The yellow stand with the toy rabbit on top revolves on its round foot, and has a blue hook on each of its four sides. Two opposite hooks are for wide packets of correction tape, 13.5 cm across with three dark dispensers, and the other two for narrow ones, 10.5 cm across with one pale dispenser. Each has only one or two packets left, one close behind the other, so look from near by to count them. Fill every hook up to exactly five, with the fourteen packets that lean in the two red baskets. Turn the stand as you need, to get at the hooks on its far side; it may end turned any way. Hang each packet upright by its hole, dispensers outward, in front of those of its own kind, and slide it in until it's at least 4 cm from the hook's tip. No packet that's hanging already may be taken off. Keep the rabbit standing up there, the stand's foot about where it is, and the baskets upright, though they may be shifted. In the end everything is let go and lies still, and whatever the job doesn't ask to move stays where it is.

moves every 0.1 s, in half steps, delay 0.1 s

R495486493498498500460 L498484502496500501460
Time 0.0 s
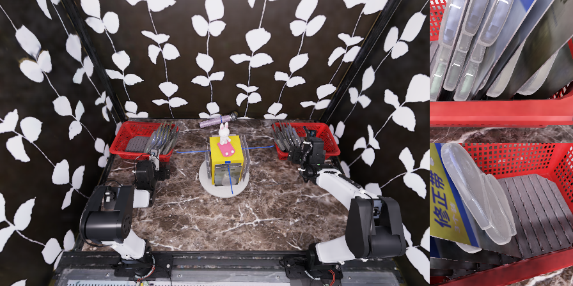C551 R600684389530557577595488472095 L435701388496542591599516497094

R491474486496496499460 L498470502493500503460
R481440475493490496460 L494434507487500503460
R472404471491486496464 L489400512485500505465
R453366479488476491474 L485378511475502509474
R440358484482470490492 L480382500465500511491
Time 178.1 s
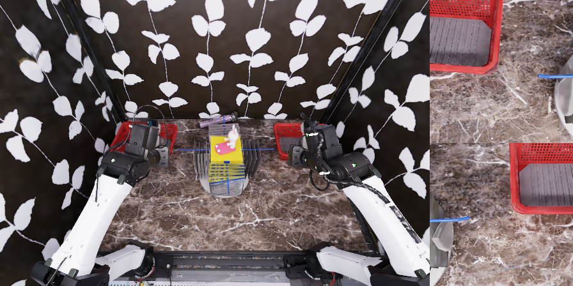C551 R571645358502570572600500497059 L452647360501572570600500498060

R496514499494498499500
R498512502
R498508502
R500506502
hold
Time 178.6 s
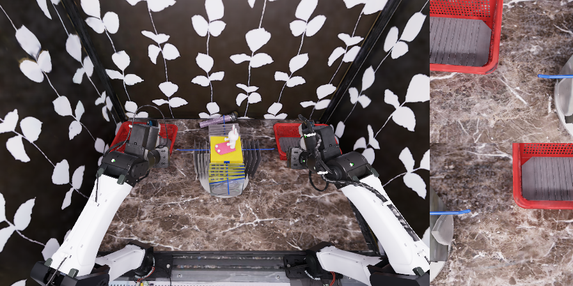C551 R571646358501572570600500499059 L452647360501572570600500498060

hold
hold
hold
hold
hold
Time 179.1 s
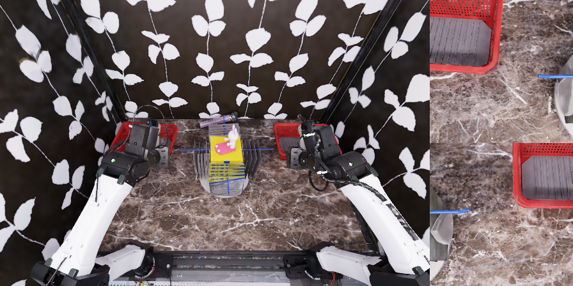C551 R571646358501572570600500499059 L452647360501572570600500498060

hold
hold
hold
hold
hold
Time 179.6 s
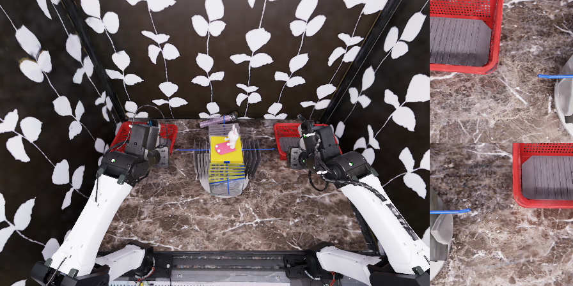C551 R571646358501572570600500499059 L452647360501572570600500498060

hold
hold
hold
hold
hold
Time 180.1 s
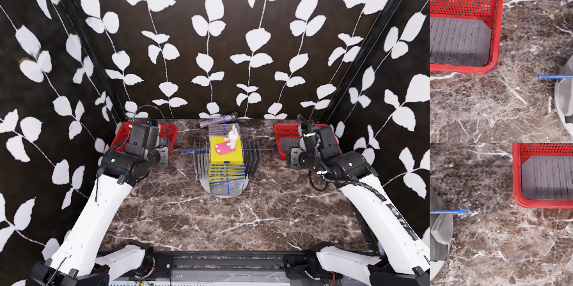C551 R571646358501572570600500499059 L452647360501572570600500498060

done
